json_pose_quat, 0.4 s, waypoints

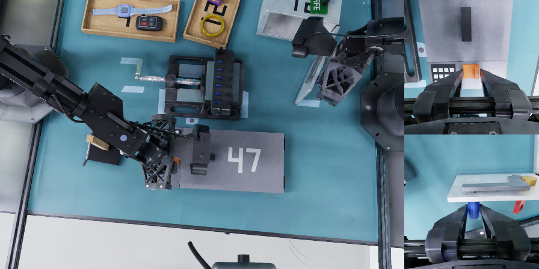R 30 -253 108, 0 -1 -100, 92 -38 0, 17. L -163 79 67, 0 -27 -96, -100 -2 1, 25. Camera -250 14 790, 20 1 -98, 8 -100 1
{"right": {"position": [0.030, -0.253, 0.108], "rotation": [0.001, 0.831, 0.557, -0.003], "gripper": 0.017}, "left": {"position": [-0.163, 0.079, 0.067], "rotation": [0.097, 0.707, -0.694, 0.095], "gripper": 0.025}}

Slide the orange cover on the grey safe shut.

{"right": {"position": [0.048, -0.210, 0.108], "rotation": [0.002, 0.909, 0.417, 0.001], "gripper": 0.002}, "left": {"position": [-0.164, 0.082, 0.070], "rotation": [0.090, 0.713, -0.689, 0.092], "gripper": 0.024}}
